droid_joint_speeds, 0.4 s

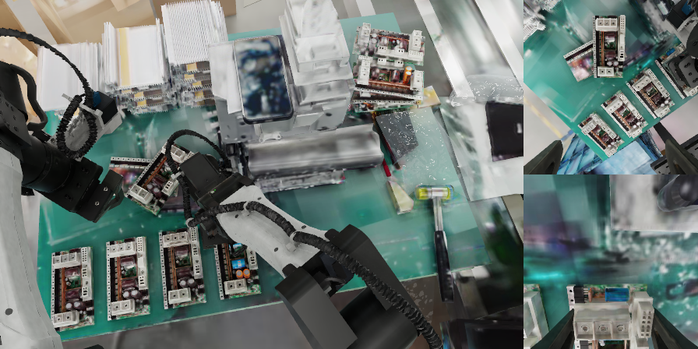R joints 30 103 62 -41 5 29, 299 -1 25, 16 -1 -99, 1 -100 1, 65. L joints 12 100 108 -89 11 50, 336 189 242, 19 -16 -97, -63 -77 0, 93. Camera 62 -15 802, 40 -7 -91, -16 -99 0

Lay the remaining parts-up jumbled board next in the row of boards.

[0.03, -0.10, 0.04, -0.15, 0.02, 0.01, 0.12, -0.06, 0.05, -0.37, 0.61, 0.18, -0.10, 0.00]
